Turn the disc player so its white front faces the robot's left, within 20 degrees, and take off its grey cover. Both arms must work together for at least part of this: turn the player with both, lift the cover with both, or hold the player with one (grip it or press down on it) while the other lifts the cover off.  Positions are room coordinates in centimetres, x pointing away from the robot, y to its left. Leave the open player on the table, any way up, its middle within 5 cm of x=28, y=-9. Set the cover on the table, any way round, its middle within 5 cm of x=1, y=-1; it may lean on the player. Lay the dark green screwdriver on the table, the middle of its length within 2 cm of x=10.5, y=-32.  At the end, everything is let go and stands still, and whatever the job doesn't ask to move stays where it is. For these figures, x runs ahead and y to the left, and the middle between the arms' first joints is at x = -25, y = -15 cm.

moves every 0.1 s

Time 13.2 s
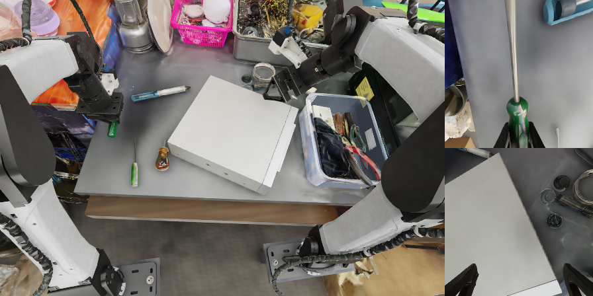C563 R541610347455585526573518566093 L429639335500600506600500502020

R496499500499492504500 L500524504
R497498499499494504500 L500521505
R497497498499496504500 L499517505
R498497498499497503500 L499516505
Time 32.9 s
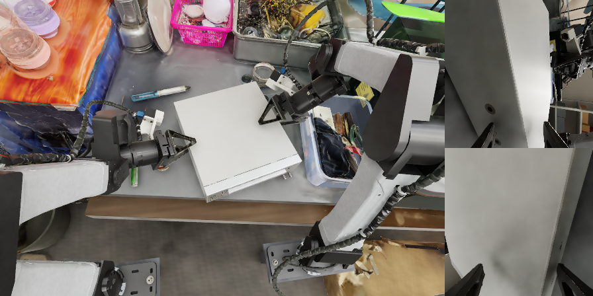C563 R539629334438578489571561535080 L487628313584538539540408501053

R502501502 L502500495498501498500
R502501502 L501500497
R502501502
R502501501
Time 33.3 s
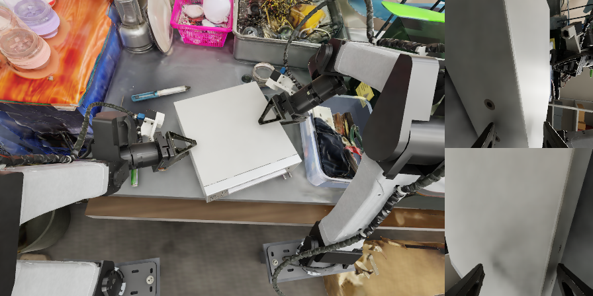C563 R539629334438578490571561535080 L488629312585537537539408503053

hold
hold
R498499498499499502500 L502499502
R496498496497499504500 L504499503502500501500
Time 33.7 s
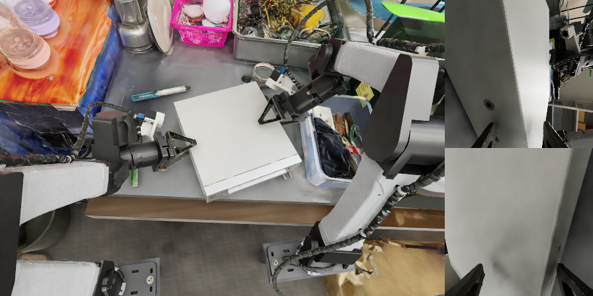C563 R538629334438578490571561535080 L488628312585537538539408502053

R495498495497499504500 L505499504
R494497493496498505500 L504498504
R493495493497498505500 L505497504503500500500
R493494493497499505500 L505496504504501500500
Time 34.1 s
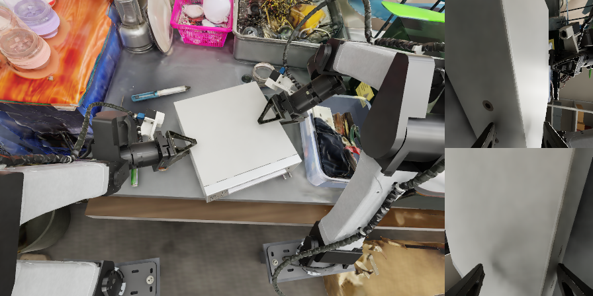C563 R538629334437577489570563535080 L488628312585536538538408503053

R493494493498499505500 L505495504504501500500
R494494493498499505500 L505494505504501500500
R494494493498499505500 L505494505505502500500
R494493493498499505500 L505494505505502500500
R494494493498499505500 L505494505505502500500
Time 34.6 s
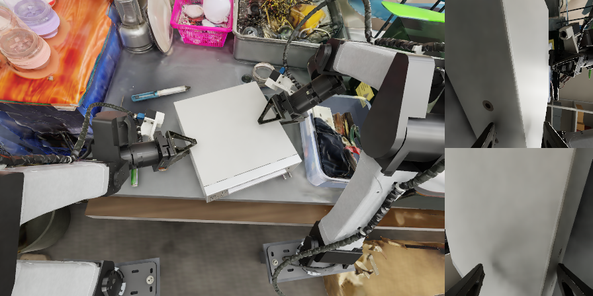C563 R538629334437577488569563535080 L488628312585536538538408503053

R494494493498500505500 L505494504505502500500
R494494494497500504500 L505494505505502500500
R494495494497500504500 L505494505505502500500
R494495494497500503500 L505494504505502500500
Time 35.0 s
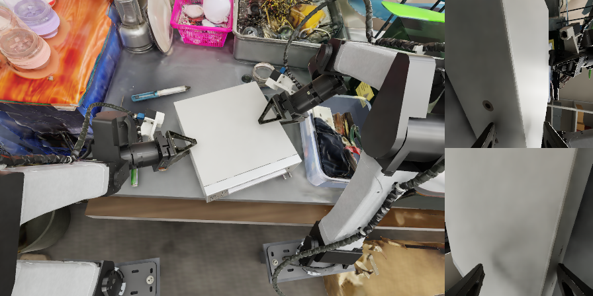C563 R538629334436576489569563536080 L488628312585536538538408503053

R494495494497500503500 L505494504504501500500
R494495494497500503500 L505494505505502500500
R495496496498500503500 L504493503504502499500
R495496497 L504492501504502498500
R495496497 L504492501504502498500
R495496497 L504492501504502498500
R495496497 L504492501504503499500
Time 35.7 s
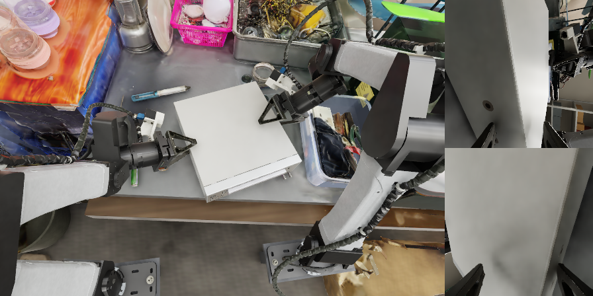C563 R538629334436576489568564536080 L488628312585536538538408503052

R495496497 L504492501504503499500
R495496497 L504492501503503499500
R495496497 L504492501503502499500
R495496497 L504492501503502499500
R495496497 L504492501503502499500
R495496497 L504492502503502499500
R495496497 L504492501503502499500
R495496497 L504492502503502499500
R495496497 L504492501503502499500
R496497498499500502500 L503493501503502499500
R497498498 L502495501
R497498498 L502495501
R497498498 L502495501
R497498498 L502495501
R497498498 L502495501
R497498498 L502495501
R497499498 L502495501
R497499498 L502495501
R497499498 L502495501
R497499498 L502495501
R497499498 L502495501
R497499498 L502495501
R497499498 L502495501
R497498498 L502495501
R497499498 L502495501
R488494493495499505500 L507489502506502499500
R480489487492498508500 L511484502509503498500
R480489487492498508500 L511484502509503498500
R475484485491499511500 L513477503512505497500
R470480482490499514500 L516469504515508496500
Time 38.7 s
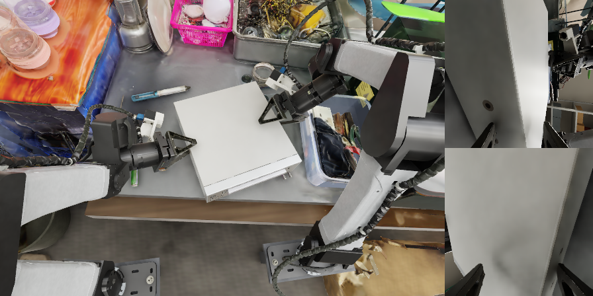C563 R538629334435575488568564536080 L488628312585536539538407503052

R468478482490499515500 L517464504517509495500
R467476482490499515500 L518461505519509495500
R467476482490499515500 L518460505520510495500
R467474483490499516500 L519457506521510494500
R467473483490499516500 L519454506522511494500
R466473483490500516500 L519454506522511494500
R466471483491500516500 L519452506522511494500
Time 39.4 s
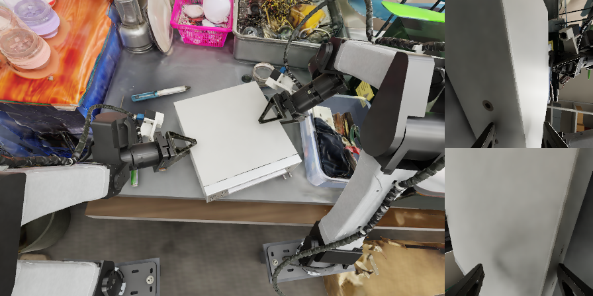C563 R538629334435575487568564536080 L488628312585536539538407503052

R466469483491500516500 L519449506522511494500
R467468483491500516500 L519448506522511494500
R467466483491500516500 L519447506522510494500
R467466483491500516500 L519447506522511494500
R467467483492500516500 L518447506522511493500
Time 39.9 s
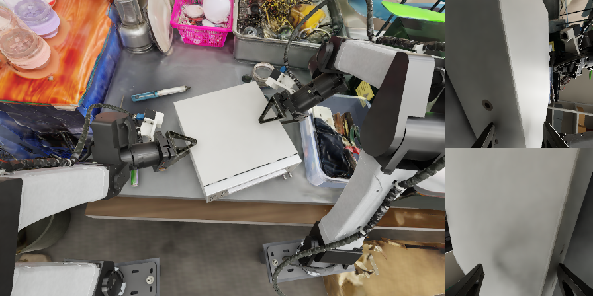C563 R538628334435575487568564535080 L488628312584537540539408503053

R467467483492500516500 L518447506522511493500
R467468483492500516500 L518448506522512493500
R467468483492500516500 L518448506522512493500
R467468483492500516500 L519448506522512493500
R467468483492500516500 L518448506522512493500
R467468483492500515500 L518448506522512493500
R467468483492500515500 L518449506522512493500
R467468483492500515500 L519449506522512493500
R467464483492500516500 L518445505522512493500
R467460483492500516500 L518441505522512493500
R467457483492500515500 L518440505521511493500
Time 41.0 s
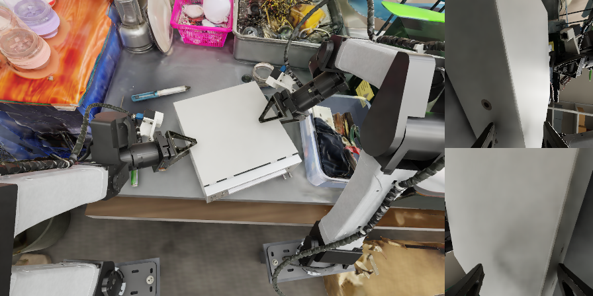C563 R538627334435575487568565535080 L488627312584537540539408503053

R467455483492500515500 L518440506521511493500
R468455484493500515500 L518441507521511493500
R468459483493500515500 L517443507520511493500
R468464483493500515500 L517448506519511493500
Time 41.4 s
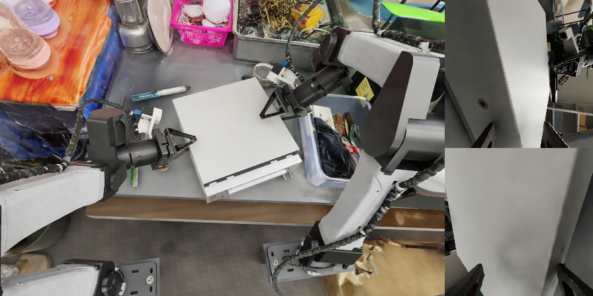C563 R538624335435575487567565535080 L488624312584536541539408501053

R468468482493500515500 L518453505518511493500
R468469482493499515500 L518455505518512493500
R468469482493499515500 L518455505518512493500
R468469482493499515500 L517455505518511494500
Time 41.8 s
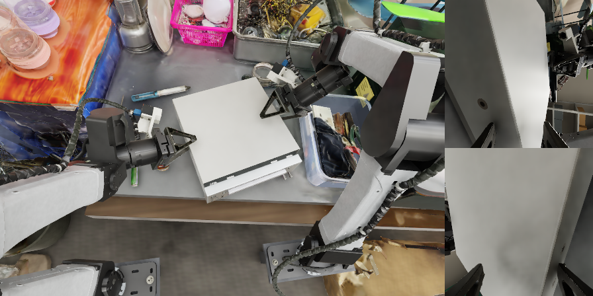C563 R538623335435575487567565535080 L488623312584536542539408501053

R468470482493500515500 L517455505518511494500
R468470482492500515500 L518455505518512493500
R475471487497499511500 L515452503517508498500
R482472492502497507500 L513449501516505502500
R483464493505497507500 L515441501522504506500
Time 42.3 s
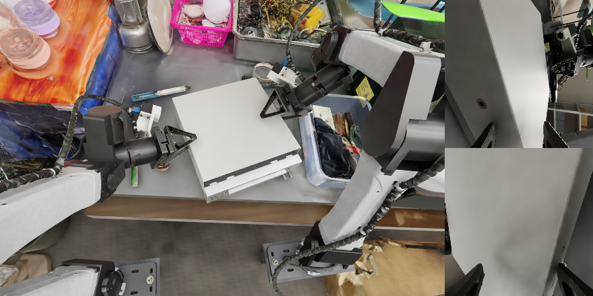C563 R538622334435575487567565535080 L488619312582537543542409499053

R483457493508498508500 L515440501527503509500
R483453493510498509500 L516443501529503511500
R484453493511498510500 L516443501531503511500
R484454493511498511500 L516445501531503511500
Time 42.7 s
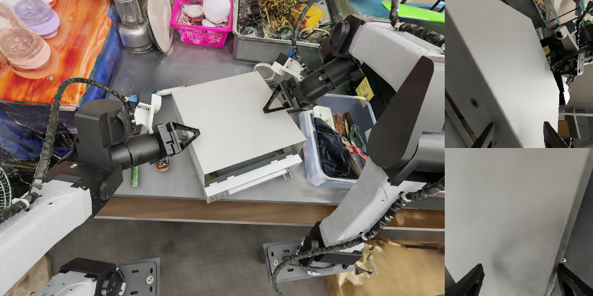C563 R538616334435575491567563540080 L489611311576540551553416486053

R483455494512498512500 L516446503532502511500
R482453495513498512500 L516444503533501510504
R481452495513497513500 L515441505534500510500
R480455494513497514500 L513444506534499509500
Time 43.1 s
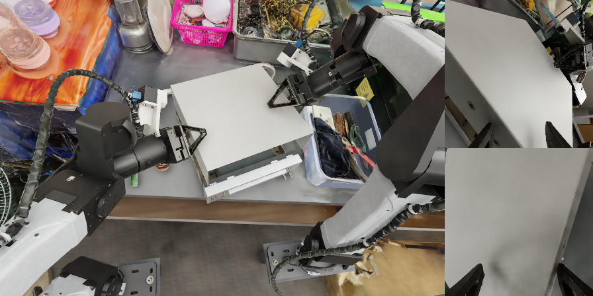C563 R539609334434575498566559546080 L492606310570541559565429472057

R480459494513497514500 L513447506533498508500
R480466493510497513500 L512453506527500504500
R479471493507497512500 L510458506522502501500
R478477493505497512500 L509461506518503498500
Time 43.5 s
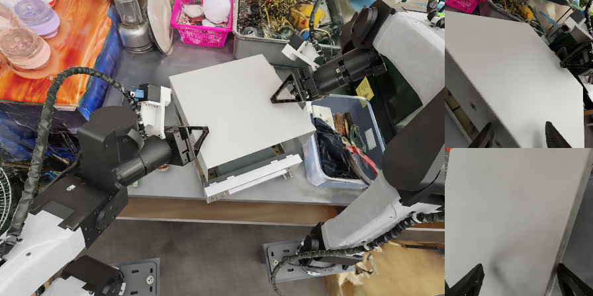C563 R540604335431572504564558551080 L492602310563539567573441466057

R479479493504497511500 L511462504517505497500
R481480493504497510500 L513461503516506496500
R481480493504497509500 L514461502515506495500
R481480493504497509500 L514461502515507495500
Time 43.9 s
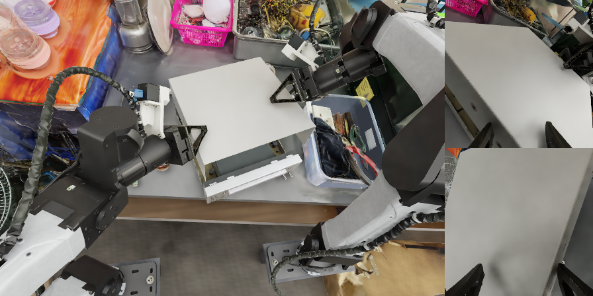C563 R539604334430571504562559551080 L491602311561540569575443467057

R482480493504497509500 L515461501515507494500
R482480493504497508500 L515461501515507494500
R482481493504497508500 L515461501515507494500
R482481493504497508500 L515461501515507494500
R476478492504497509500 L509464499515506496500
R470475490505497509500 L504468497515505497500
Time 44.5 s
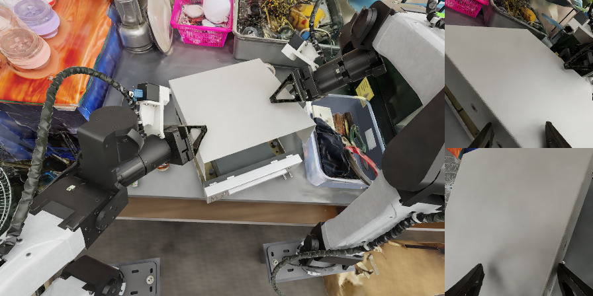C563 R539604334430571504562559551080 L491602311560539569575443466057

R460475487504497509500 L494469493514505498500
R452475484502497509500 L486472490513504499500
R443476481500497509500 L479476485510504501505
R440478480498498509500 L479482479508506502505
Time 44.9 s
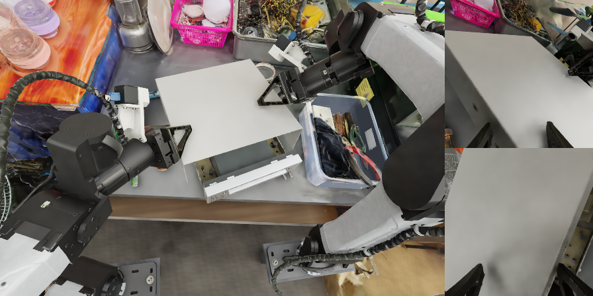C563 R529602330429571501561560552080 L481600309554538575579447470061

R438478480498498509500 L479487475506508502505
R439478483498499510500 L481492472504511502500
R449478488500499510500 L492492475503513501500
R449478490501500510500 L495494473502514501500
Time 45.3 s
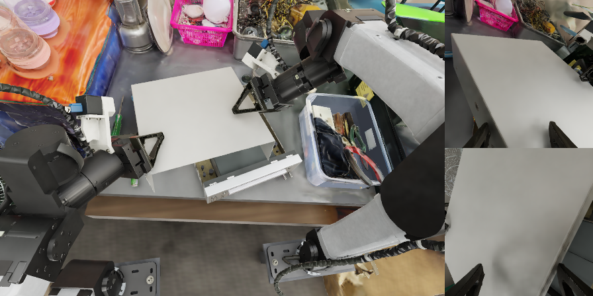C563 R516602323430571494561564547080 L468601304546542578584451477065

R447477491502499510500 L494495471502515500500
R447476492504498510500 L495493472503515499500
R445475492504498511500 L495491472503515498506
R444476493505499511500 L498491470503516497506
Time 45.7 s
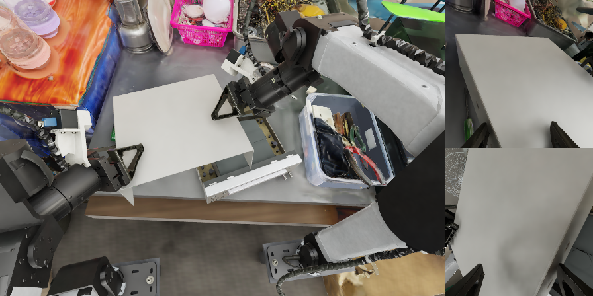C563 R506602319430570489561567542080 L458604299541546579586452483067

R446475495506499511500 L500488472503516496500
R444475496506499512500 L500484473505514495500
R443474498507500512500 L501481474506514494500
R446474500508499512500 L505482476506514493500
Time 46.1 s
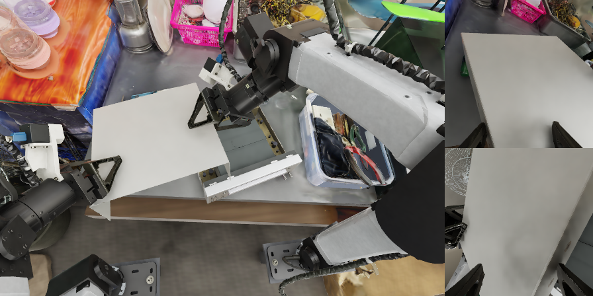C563 R494602312430570483561570537080 L447606293535551578588453491071

R445475501509499512500 L507484477506513492506
R447475504509500513500 L511484479506513491506
R448476507511500513500 L512483481507512490500
R451477511512500514500 L515482484508511490500
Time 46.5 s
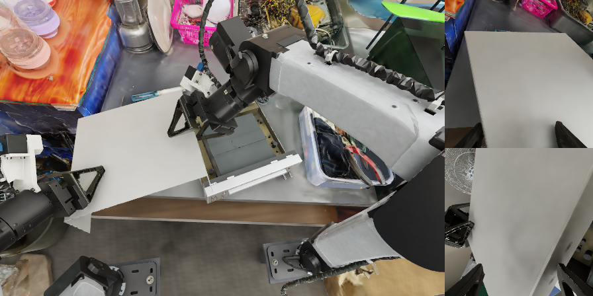C563 R484602306431569478562572532080 L438609287532556576589455495078

R454478514512500514500 L519481486509511489500
R455479516513499514500 L521481488508509488500
R457478517514499514500 L523479490508509488500
R459475519516499515500 L525478493509508487500
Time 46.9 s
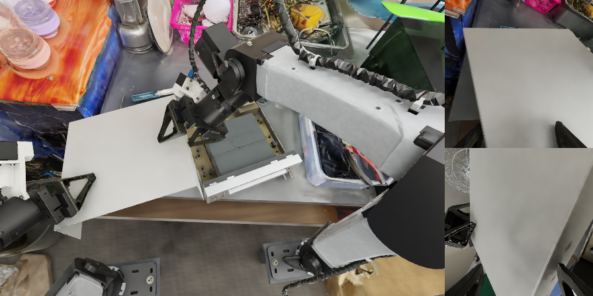C563 R481603303432569475563572527080 L434610285532558575591458494078

R460473521517499516500 L527479494508507485500
R459473522518499517500 L527481494507506484500
R458473522518498518500 L527482493506505483500
R457473522519498518500 L526482493506504483500
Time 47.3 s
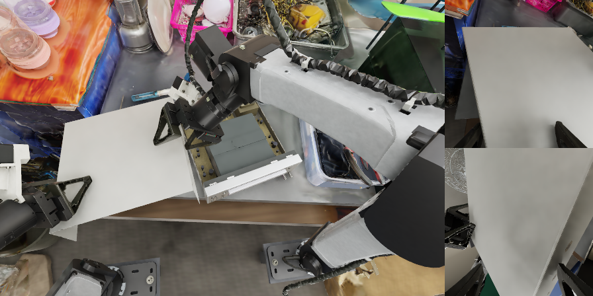C563 R478604302433569473565572525080 L432611283531558575592460493078

R459472522519498518500 L528481494506505482500
R462471523520498518500 L530480496506505482500
R464470524520498518500 L532479497507505482500
R464470524520498518500 L533479497507504482500
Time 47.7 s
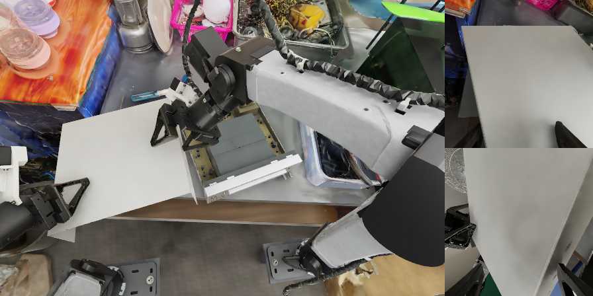C563 R477605301433569473565572524080 L431611283531559575592461492078

R464470524520498518500 L533479497506504482500
R464470524520498518500 L533479497506504481500
R464470524520497518500 L533479497506504481500
R465470524520497518500 L533479497506504481500
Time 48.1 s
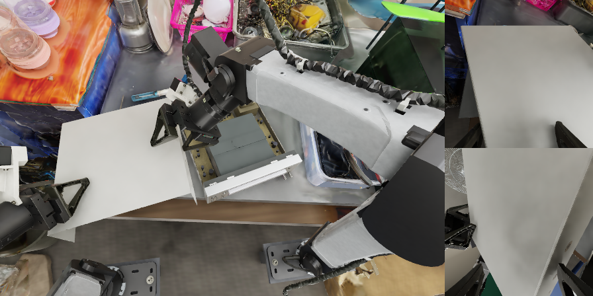C563 R477605301433569473565572524080 L431611283531559575592461492078

R465470524520497518500 L533479497506504481500
R465469524521497519500 L533479497506503481500
R465469524521497519500 L533479497506503481500
R464478527520494518500 L534481497506500481500
R464488530520491517500 L535484496507497481500
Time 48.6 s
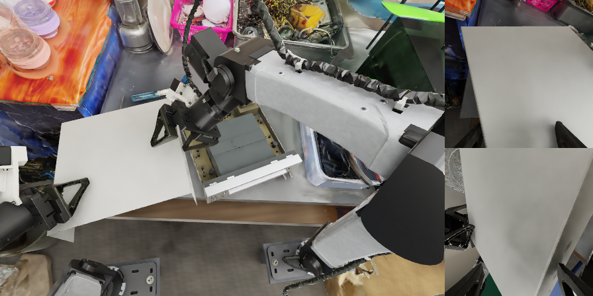C563 R477606302434570472565572524080 L431611283529558576593464492078

R464499532519489517500 L536495496507496481500
R465505532519488518500 L537506496506496479500
R466505529520490519500 L535515497505498476500
R465504527520492521500 L532517498505501477500
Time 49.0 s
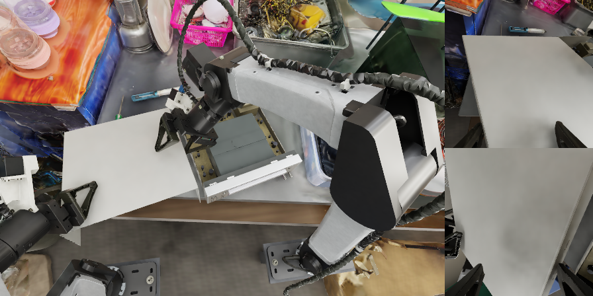C563 R477616304438571467566570527080 L432615282523557579594466498078

R465494524520494522500 L530508499505503479500
R466496522519495521500 L531507499505503479500
R466495521518495520500 L530506499505503480500
R466495521517496519500 L531506499505504480500
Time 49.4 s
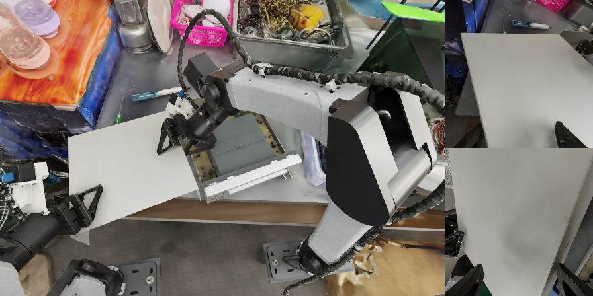C563 R476623306436571469564571530080 L432623282522557579594465499078

R468496520516496517500 L532504497504504480500
R470495519515496516500 L533503497503504479500
R471494518515497516500 L533502496502504479500
R472493518515497515500 L533502495502504479500
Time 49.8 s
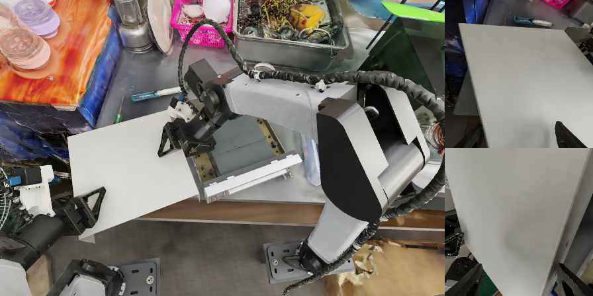C563 R476627306436571470564571531080 L432626282522557579594465499078

R472490518515497515500 L533499495502504479500
R472489519514497514500 L533499495501504479500
R473491519514497514500 L533500494500504480500
R474494519514498513500 L533502493500503480500
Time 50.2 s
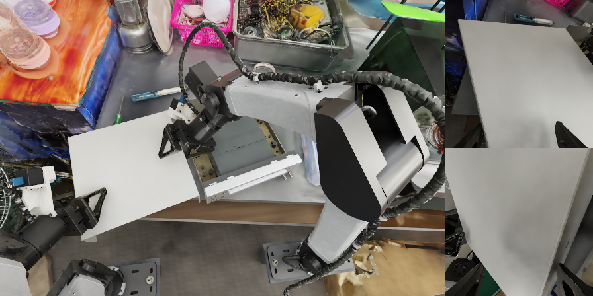C563 R476627306436571470564571531080 L432628282522557579593464499078

R475495519514498512500 L533502493500503480500
R475495519514498512500 L534500493500503480500
R475494519514498512500 L534498494500503479500
R475494519514498512500 L534497494500503479500
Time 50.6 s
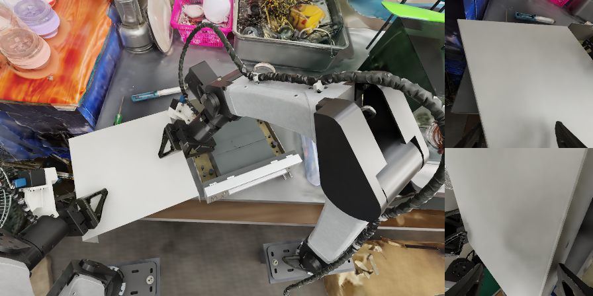C563 R476627306436571470563571531080 L432629282522557579593464500078

R475494519514498512500 L533497494500504480500
R475494519514498512500 L533497494500504480500
R475494519514498512500 L534497494500504480500
R475494519514498512500 L534497494500504480500
R475494519514498512500 L534497494500504480500
R483495524516503509500 L527500492498505483500
R490495529518508505500 L520504490497507487500
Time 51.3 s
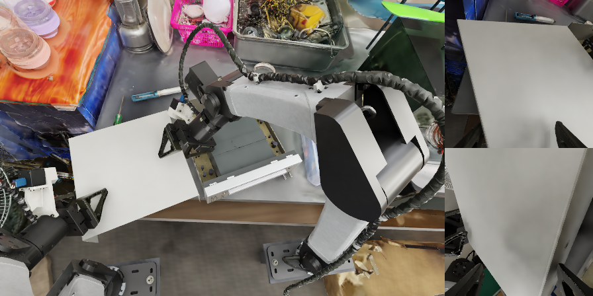C563 R476627306435570470563571531080 L432629282523557579594465499078

R496497532520510500500 L514503489497506489500
R502498536520510495500 L508501489496504492500
R503491536521509492506 L506492489497502494500
R504484536521509491506 L505484489497502494500
